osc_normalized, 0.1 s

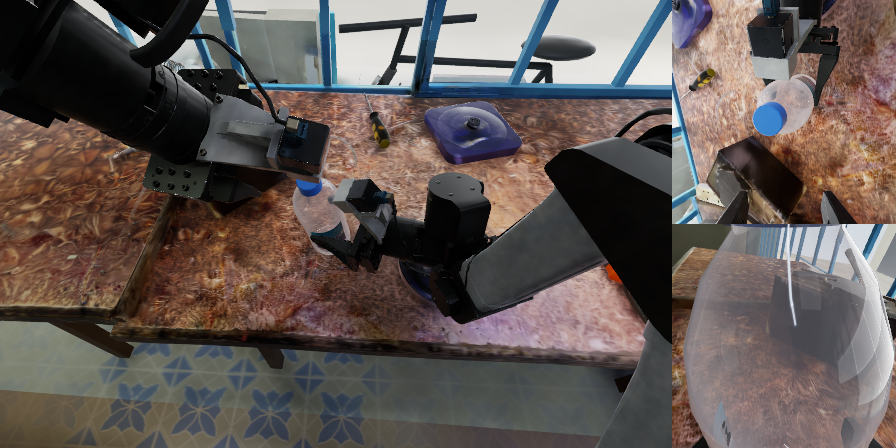R 357 -66 80, 40 90 -17, 91 -36 21, 66. L 303 3 242, 38 -37 -85, -84 25 -48, 45. Camera 59 -77 486, 58 0 -81, 0 -100 0

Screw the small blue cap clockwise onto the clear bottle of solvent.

[0.012, -0.011, -0.003, 0.036, 0.035, -0.007, -0.26, 0.003, 0.000, -0.002, 0.007, 0.001, 0.001, 0.04]
